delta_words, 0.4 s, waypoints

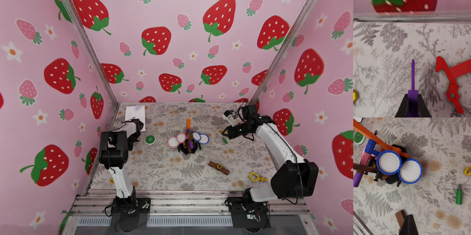R 266 696 446, -52 81 29, 80 34 49, 0. L -353 842 425, -61 78 -14, -9 11 99, 11. Camera 886, -1 78 63, 100 1 0

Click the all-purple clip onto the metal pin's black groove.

R left 50 down 10 away 30 tipnear 3 ccw 1 tipleft 14 L right 30 up 20 away 15 tipnear 4 cw 13 tipright 9 close 11
